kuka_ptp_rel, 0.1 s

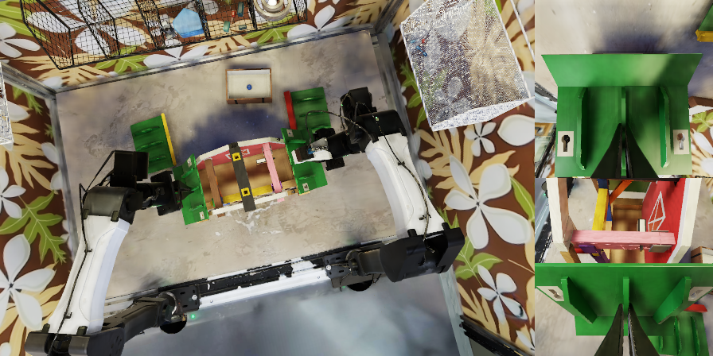R joints -2 104 87 -74 -41 -96, 334 -196 166, -2 66 -75, 100 6 2, 5. L joints -16 100 81 -63 27 -111, 316 135 145, 0 -47 -89, 100 4 -2, 5. Camera 248 -70 867, 8 -2 -100, -21 -98 0

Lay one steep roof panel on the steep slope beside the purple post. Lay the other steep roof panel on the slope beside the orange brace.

R: PTP_REL {A1 0.46, A2 -0.08, A3 -0.55, A4 0.69, A5 -0.02, A6 0.46}
R: GRIP(0.0)
L: PTP_REL {A1 -0.01, A2 -0.04, A3 -0.17, A4 0.20, A5 -0.05, A6 -0.01}
L: GRIP(0.0)
